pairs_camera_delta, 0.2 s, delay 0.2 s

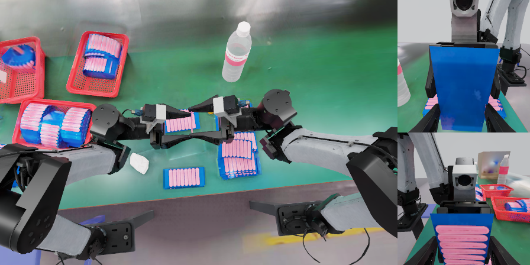R -12 -25 543, -100 5 -1, -6 -96 27, 63. L -28 -17 571, 100 -5 2, 6 96 -27, 56. Camera 700, 0 -26 -97

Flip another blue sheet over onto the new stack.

R: position x=-3 y=-1 z=+0 rotation rx=-0.1 ry=+0.0 rz=+0.0 grip=-16 | L: position x=+0 y=+0 z=+0 rotation rx=+0.1 ry=+0.0 rz=+0.0 grip=-5
